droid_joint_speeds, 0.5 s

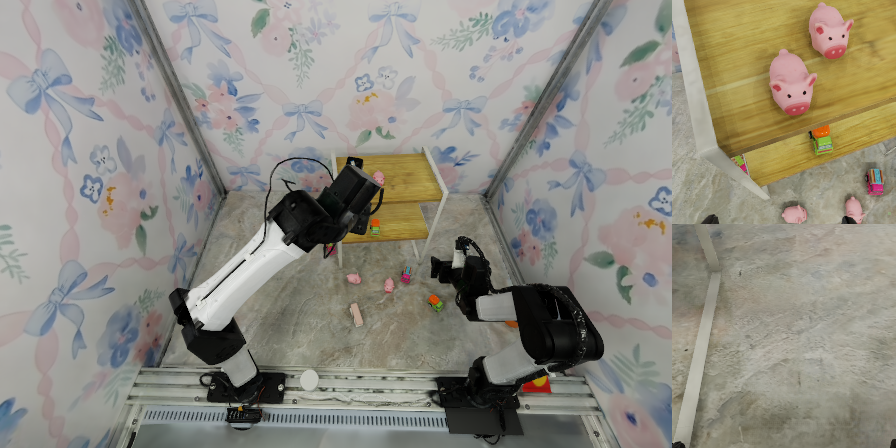R joints 0 90 20 43 -2 1, 377 -298 62, 89 4 -45, 3 -100 -3, 93. L joints -53 95 120 -68 -29 -24, 311 38 388, 77 -21 -61, -26 -96 0, 54. Camera -127 61 869, 63 2 -78, 2 -100 -1

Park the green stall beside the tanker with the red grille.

[0.00, 0.00, 0.00, 0.00, 0.00, 0.00, 0.00, 0.37, -0.54, -0.90, 0.51, 0.65, 0.58, 0.32]
